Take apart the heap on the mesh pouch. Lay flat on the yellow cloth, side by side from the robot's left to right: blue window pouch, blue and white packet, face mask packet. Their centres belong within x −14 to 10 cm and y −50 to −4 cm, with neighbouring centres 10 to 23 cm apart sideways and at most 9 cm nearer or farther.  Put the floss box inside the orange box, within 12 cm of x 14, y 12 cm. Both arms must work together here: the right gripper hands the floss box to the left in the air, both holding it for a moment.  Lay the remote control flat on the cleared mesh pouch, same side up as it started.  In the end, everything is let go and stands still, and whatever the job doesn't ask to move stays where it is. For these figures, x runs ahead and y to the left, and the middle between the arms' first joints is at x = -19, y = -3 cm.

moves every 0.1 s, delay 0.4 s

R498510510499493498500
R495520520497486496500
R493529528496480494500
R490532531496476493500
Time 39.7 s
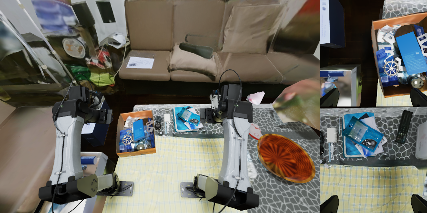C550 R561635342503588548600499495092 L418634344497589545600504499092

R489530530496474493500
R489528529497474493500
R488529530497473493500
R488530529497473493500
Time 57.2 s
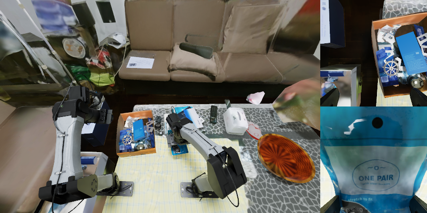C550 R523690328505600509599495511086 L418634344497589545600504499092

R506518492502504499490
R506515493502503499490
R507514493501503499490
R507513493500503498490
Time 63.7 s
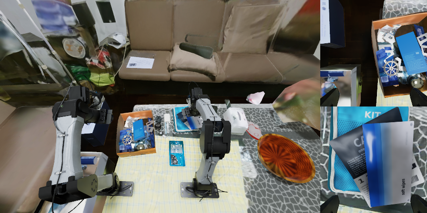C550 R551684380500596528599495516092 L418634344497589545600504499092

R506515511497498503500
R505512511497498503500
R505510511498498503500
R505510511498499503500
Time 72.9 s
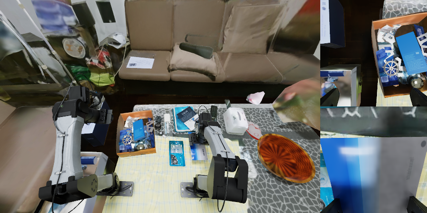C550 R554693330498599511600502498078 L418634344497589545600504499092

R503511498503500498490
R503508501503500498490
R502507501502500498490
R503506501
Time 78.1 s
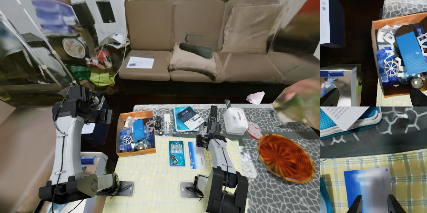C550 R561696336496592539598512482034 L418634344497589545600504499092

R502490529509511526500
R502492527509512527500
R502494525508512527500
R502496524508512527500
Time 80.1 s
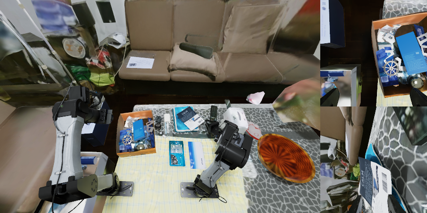C550 R574695374468538587521592468034 L418634344497589545600504499092

R488519496496499508500
R487517495495498507500
R488515494496498505500
R488513494496498504500
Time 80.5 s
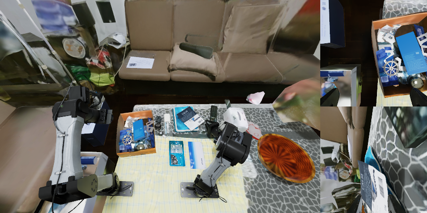C550 R575697375469535588515594468034 L418634344497589545600504499092

R488513494496498504500
R488513494496498504500
R489513494496498504500
R489513494496498503500
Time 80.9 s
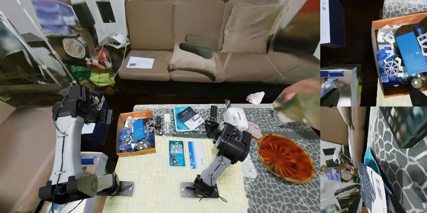C550 R575698375469534589512594468034 L418634344497589545600504499092

R489513494497498503500
R489513494497498503500
R489513494496498503500
R489514494496498504500
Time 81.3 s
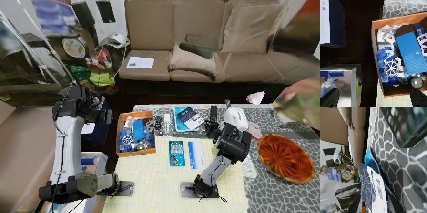C550 R574698375469534589512594468034 L418634344497589545600504499092

R489514494496498504500
R489514494496498504500
R489514494496498503500
R489514494496498503500
R489514494496498503500
R490514494496498503500
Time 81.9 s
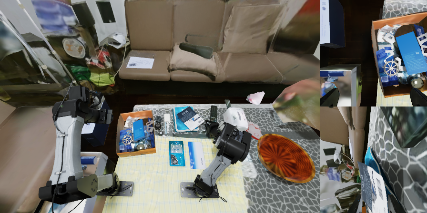C550 R574698375469534589512594468034 L418634344497589545600504499092

R490514494496498503500
R491511495497498503500
R492509495497498502500
R492509495497498502500
R493509495498498502500
R493508496498498502500
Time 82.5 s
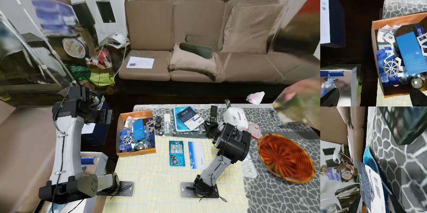C550 R573699375468535588511594467034 L418634344497589545600504499092

R493508496498498502500
R493508496498498502500
R487513500497496503500
R481518504496494503500
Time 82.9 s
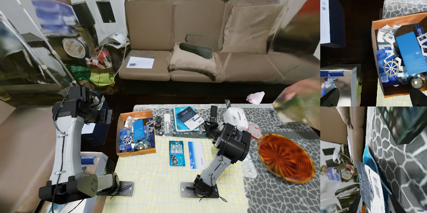C550 R573699375468535588511594467034 L418634344497589545600504499092

R479515512498492502500
R483507520501492500500
R488498527504493499500
R489496528505493498500
R492498519503495499500
R496499511502497500500
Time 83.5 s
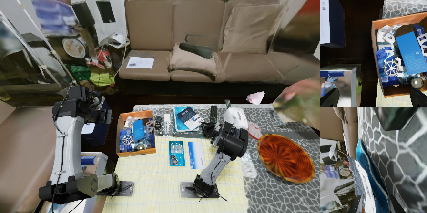C550 R568704376463537585510593464034 L418634344497589545600504499092

R499496508503498499479
R500493508505498498479
R501489510508498497478
R501488510509498496487
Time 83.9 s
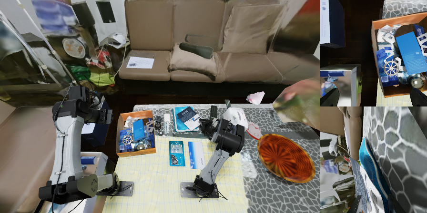C550 R566704383459536584514593467034 L418634344497589545600504499092

R501479510509498495494
R501470509511498495500
R502458511514499493500
R502446512517498491500
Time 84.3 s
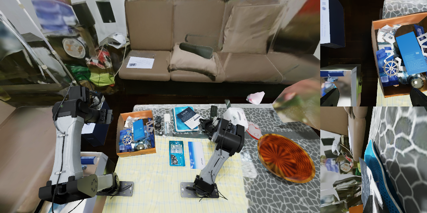C550 R567700385460531586517595473006 L418634344497589545600504499092

R501454509514498493498
R500467508510499495498
R499480506506498497498
R499483505505498497499
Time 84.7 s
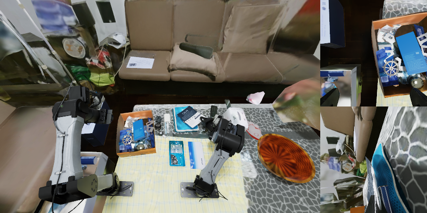C550 R568695386461526588521596481003 L418634344497589545600504499092

R499483505505499497499
R499483505505498497499
R499483505505498497499
R499483505505498497499
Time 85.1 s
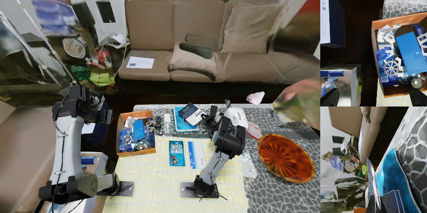C550 R568689388462522590524596487003 L418634344497589545600504499092

R499483505505498497499
R499483505505499497499
R499484504505499498499
R498489503503499498499
R499492502
R499493502
R499493502
R499493502
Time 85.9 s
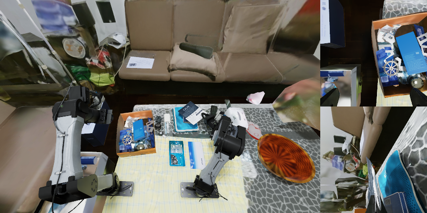C550 R569687388462521590526596489003 L418634344497589545600504499092

R499493502
R499493502
R499493502
R499493502
R498494502
R499497501
hold
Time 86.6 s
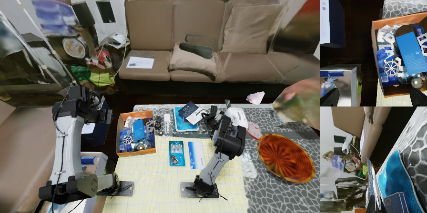C550 R569687388462520590526596489003 L418634344497589545600504499092

hold
hold
R506500486499503501499
R511500472497506502499
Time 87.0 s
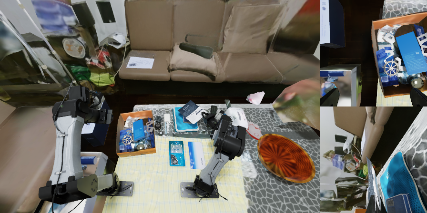C550 R568685389462519590527596491003 L418634344497589545600504499092

R514503459495508504499
R520508453493510505499
R520512452492510506499
R518512452492510506499
R511511466495507504499
R511511466495506504499
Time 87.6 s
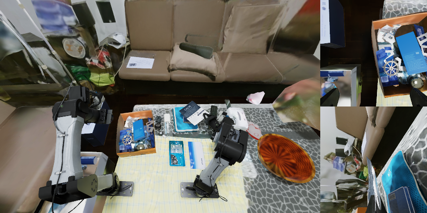C550 R571682382466519592527596490003 L418634344497589545600504499092

R513514462494507505499
R517514454493509505499
R518512455493510505499
R518512455494509505499
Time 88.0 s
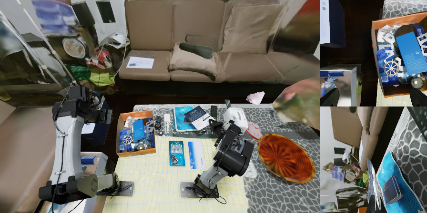C550 R577682371475523594522596483003 L418634344497589545600504499092

R518512456494509504499
R518513456494509505499
R517513457495509504499
R517512458495508504499
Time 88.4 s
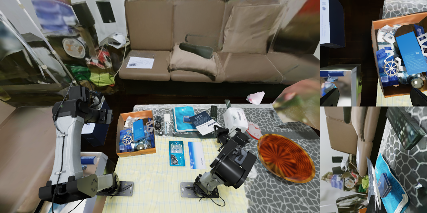C550 R584683358485528595515595474003 L418634344497589545600504499092

R515514458495508504499
R517511460496508503499
R519507462497508501499
R519508463497507500499
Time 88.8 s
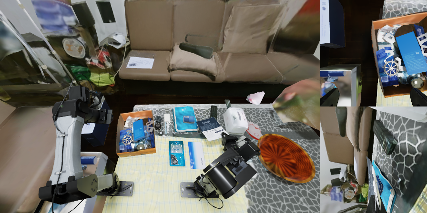C550 R592684345496534594507594467003 L418634344497589545600504499092

R521508464498507498499
R517507472499505497499
R511514475499504499499
R506521477499503501499
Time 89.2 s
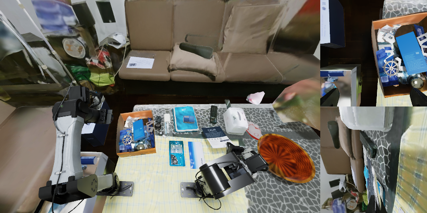C550 R598688331504541591494591459003 L418634344497589545600504499092

R504524478499503503499
R501518485
R498516488501501502499
R498515489501502503499
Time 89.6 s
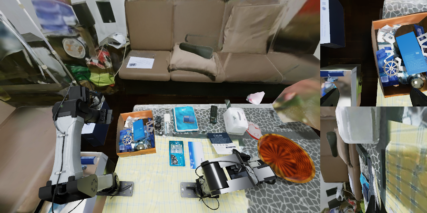C550 R603690321513544589493590456003 L418634344497589545600504499092

R497517489501502504499
R495517490501502505499
R494517491501502505499
R493516492502502505499
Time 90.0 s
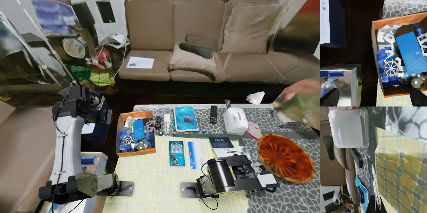C550 R605695316515546587493589455003 L418634344497589545600504499092

R492517492502502506499
R491518492502502507499
R490517494502501507499
R489514496502501506499
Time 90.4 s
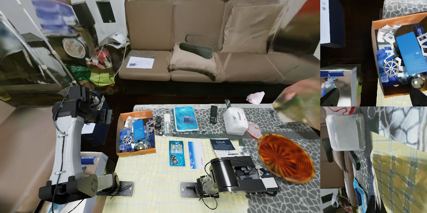C550 R606697313518547587493588454003 L418634344497589545600504499092

R489512497502500506499
R489511498502501506499
R489511498502501506499
R489511498503501507499
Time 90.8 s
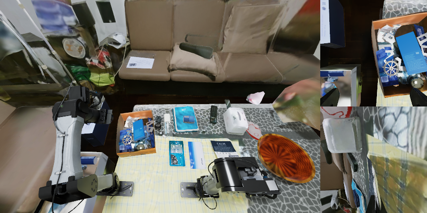C550 R607699311519547586492588453003 L418634344497589545600504499092

R489511498503501507499
R489511498502501507499
R489511498502501507499
R489511498503501507499
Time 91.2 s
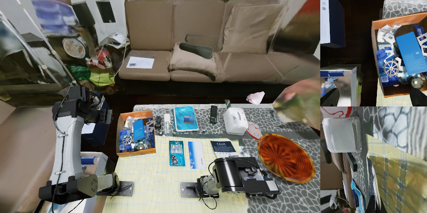C550 R607699311519547586493588453003 L418634344497589545600504499092

R489511498503501507499
R489511498502501507499
R489511498502501507499
R489511498503501507499
R489511498503501507499
R489511498502501507499
R489511498502501507499
R489511498502501507499
R489510498503501507499
R489510498503501507499
R489509499502501506499
R490508500502500506499
R490508499502500506499
R491508499502501505499
R492507500502501505499
R492507499502501505499
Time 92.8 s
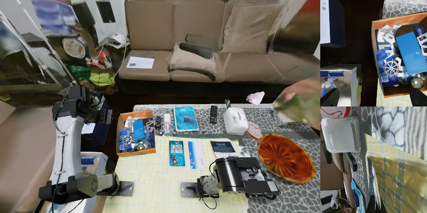C550 R607700311519547586492588454003 L418634344497589545600504499092

R491507499502501505499
R491507499502501505499
R491507499502501505516
R492507500502501505516
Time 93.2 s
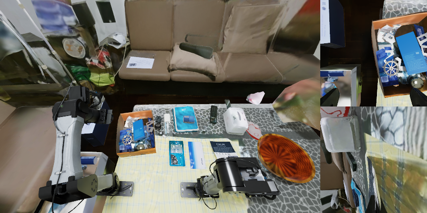C550 R606700311518547586492588453003 L418634344497589545600504499092

R492507500502501505511
R493506499502501505500
R494505499502501505500
R494505499501501505500
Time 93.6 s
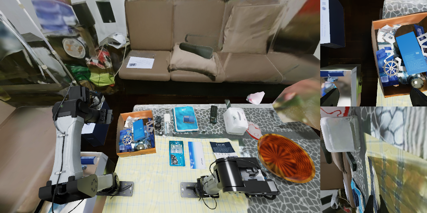C550 R606700311518547586492588454012 L418634344497589545600504499092

R492505485501501505500
R489504470501501504500
R494500460
R506495473500496489500
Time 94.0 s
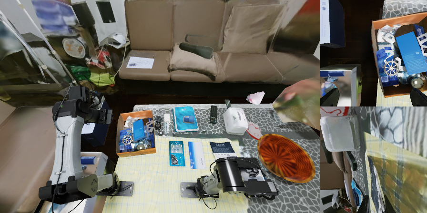C550 R606700311518547587491588454017 L418634344497589545600504499092

R508476487499495485540
R503458497499495489540
R497462511496496492540
R497475522491496492532
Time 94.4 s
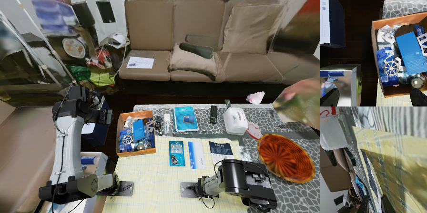C550 R600702302515548587476587457017 L418634344497589545600504499092

R488489530490497501521
R477500533489500511506
R474508533488503515500
R475509533487504515500
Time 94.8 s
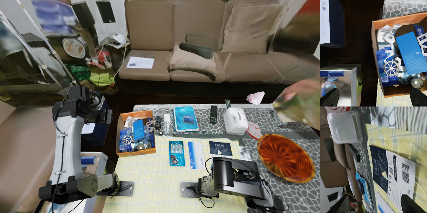C550 R600691302516548586489588453074 L418634344497589545600504499092

R483511519489506514500
R484512518488507513500
R483512523487506510500
R480509531486504508500
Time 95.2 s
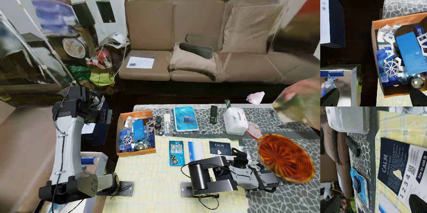C550 R594687315510556582496583444088 L418634344497589545600504499092

R488509518488506508500
R492507518488507507500
R493503525487506504500
R490499535487504503500
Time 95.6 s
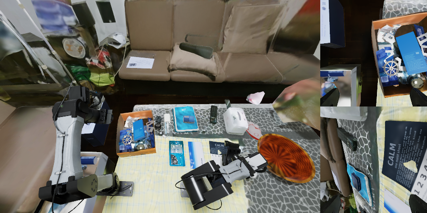C550 R587688324503564577492577436088 L418634344497589545600504499092

R500498524490506501500
R501499525490506501500
R497499529488505501500
R490498537487503502500
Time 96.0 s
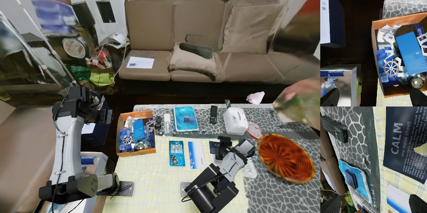C550 R579690332496573568488568427088 L418634344497589545600504499092

R496498525491504501500
R497499526491505500500
R493500529489504501500
R488499538488502501500
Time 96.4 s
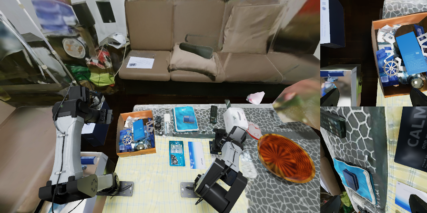C550 R575690341491579560487559420088 L418634344497589545600504499092

R495499527491503500500
R495499528491503499500
R492500531490503500500
R487500540489501500500
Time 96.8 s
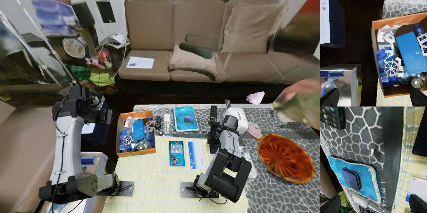C550 R570690350487585552487550415088 L418634344497589545600504499092

R492500528492502500500
R493500529492502499500
R490500532490502500500
R485501541489500500500
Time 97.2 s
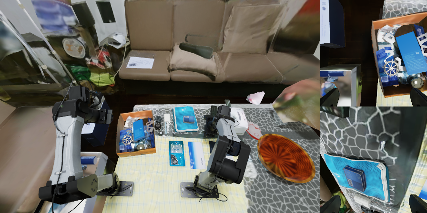C550 R566689360483589543487541410088 L418634344497589545600504499092

R490503529492501499500
R491503529492501499500
R491503529491501499500
R489504535492500499500
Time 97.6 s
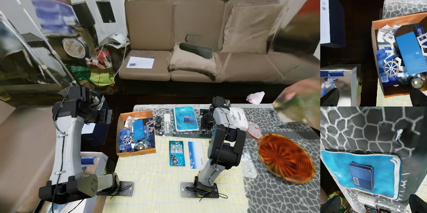C550 R561688369479592533488531406088 L418634344497589545600504499092

R489506527492500499500
R494512518493501499500
R497517513493502499500
R498520508493502499500
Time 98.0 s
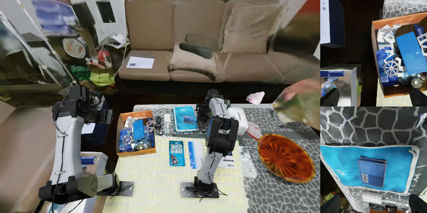C550 R557687378476594524490522403088 L418634344497589545600504499092

R498519506493501498500
R497516505494501498500
R497514506495501498500
R498514506495501498500
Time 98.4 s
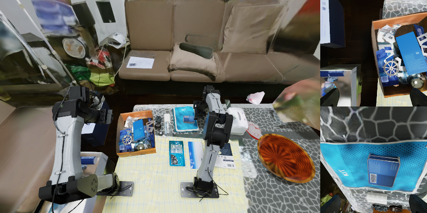C550 R554689384474595518490516402088 L418634344497589545600504499092

R498516505495501498500
R499515504495501498500
R499512503496501498500
R499509503497501498500
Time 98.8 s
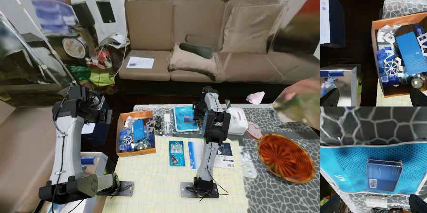C550 R553692385473595514490511401088 L418634344497589545600504499092

R499508502498501498500
R499508502498501498500
R499508501497501498500
R499508500497501498500
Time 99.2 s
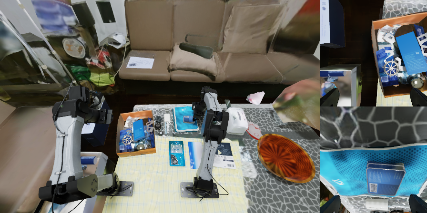C550 R553694385472595511490509401088 L418634344497589545600504499092

R499508501497501498500
R499508501498501498500
R499508502498501498500
R499508501497501498500
R499508500497501498500
R499508501497501498500
R499508501498501498500
R499508502498501498500
R499508501497501498500
R499508500497501498500
R499508501497501498500
R499508501498501498500
R499508502498501498500
R499508501497501498500
R499508500497501498500
R499508501497501498500
R499508501498501498500
R499508502498501498500
R499508501497501498500
R499517498495501498500
R498525498493501498500
R498527497492501499500
R498529496492501499500
R499524498493500498500
R498521497494500498500
R499520498494500498500
